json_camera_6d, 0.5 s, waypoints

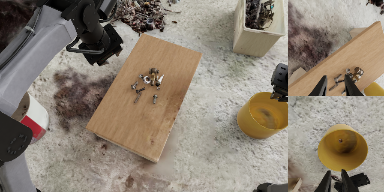R 371 1 606, 1 43 90, 89 41 -21, 19. L -97 -115 637, 16 20 97, 81 -59 -1, 31. Camera 723, -1 -46 -89
{"right": {"position": [0.371, 0.001, 0.606], "rotation": [0.461, -0.803, 0.377, 0.887, 0.413, -0.205], "gripper": 0.019}, "left": {"position": [-0.097, -0.115, 0.637], "rotation": [-0.568, -0.782, 0.256, 0.808, -0.589, -0.009], "gripper": 0.031}}

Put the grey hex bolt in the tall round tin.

{"right": {"position": [0.382, 0.023, 0.645], "rotation": [0.335, -0.876, 0.347, 0.942, 0.300, -0.154], "gripper": 0.013}, "left": {"position": [-0.045, -0.093, 0.641], "rotation": [-0.610, -0.730, 0.307, 0.776, -0.629, 0.047], "gripper": 0.031}}
